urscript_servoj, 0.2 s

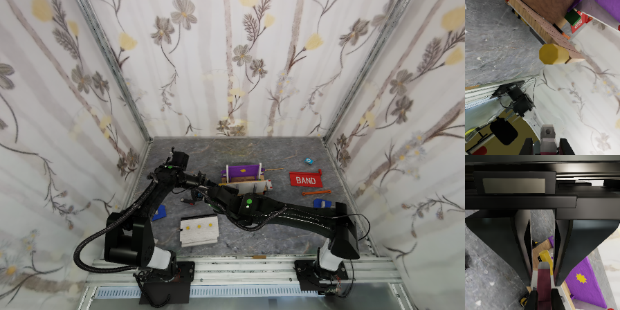R joints 72 101 88 -36 37 -19, 242 99 217, 72 29 -62, 69 -34 64, 12. L joints -9 84 63 -50 62 -64, 264 117 202, -1 -89 -46, 68 -34 65, 22. Camera -127 63 893, 64 -2 -77, -1 -100 1
servoj([1.2486, 1.7555, 1.5289, -0.6263, 0.6426, -0.3356]) # right
rq_move(224) # right
servoj([-0.1485, 1.4672, 1.0974, -0.8685, 1.0874, -1.1222]) # left
rq_move(195) # left

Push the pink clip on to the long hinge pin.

servoj([1.2486, 1.7555, 1.5289, -0.6255, 0.6417, -0.3357]) # right
rq_move(255) # right
servoj([-0.1036, 1.4868, 1.1475, -0.9891, 1.1013, -1.0242]) # left
rq_move(197) # left
